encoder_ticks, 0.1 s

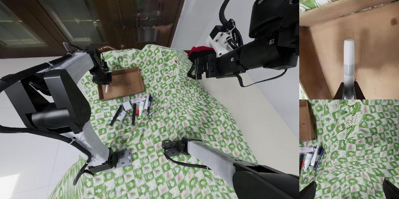R joints -13 78 99 -85 -6 -11, 278 -233 326, 46 1 -89, 0 -100 -1, 92. L joints 3 124 98 -55 -1 8, 455 220 68, 17 4 -98, -7 -100 -5, 12. Camera 89 17 568, 39 -13 -91, -15 -99 7
1902,2939,3174,1087,1981,1922,92,2083,3456,3165,1424,2033,2136,12

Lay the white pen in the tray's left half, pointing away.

1902,2939,3174,1087,1981,1922,92,2130,3426,3131,1450,1998,2107,0
